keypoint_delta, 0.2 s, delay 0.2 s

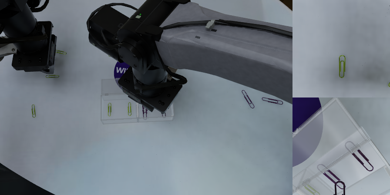R 9 511 188, 1 100 -1, 82 -2 -57, 9. L -217 511 272, 0 100 -2, -5 2 100, 21. Camera 567, 0 93 36, 100 0 0

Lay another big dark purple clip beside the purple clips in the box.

R502516501503499498495500506 L494530501498500508499502499
